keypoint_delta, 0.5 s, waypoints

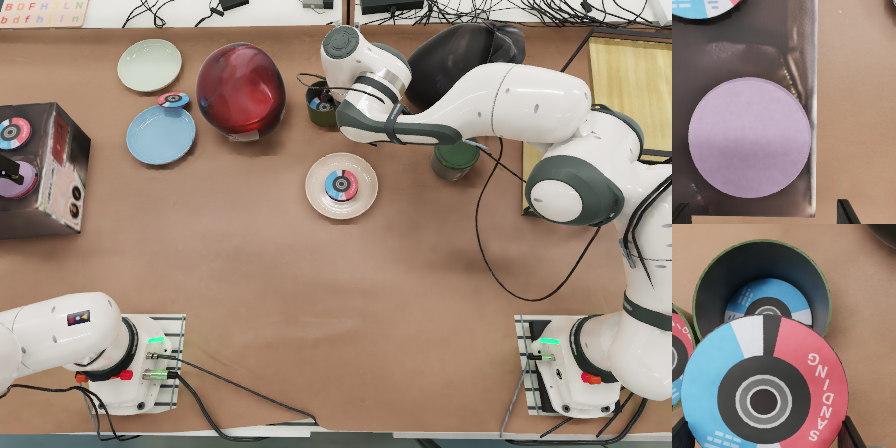R 30 926 625, 10 97 22, 91 0 -40, 88. L -756 804 371, 1 100 -1, 99 -1 11, 88. Camera 1038, -2 95 32, 100 2 0

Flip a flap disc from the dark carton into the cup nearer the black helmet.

R500500500515500493483500508 L489522499502500501493498501
